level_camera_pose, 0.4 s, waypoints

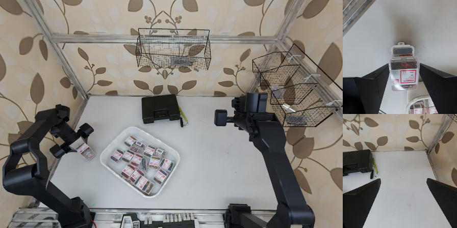R 260 508 411, 3 64 77, 100 0 -3, 86. L -458 701 364, 2 100 -1, 61 -1 79, 47. Camera 791, 0 77 64, 100 0 0
R565627353503564577600500497086 L385675341502600499561499579047

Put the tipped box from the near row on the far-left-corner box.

L384676342503600500561498579040
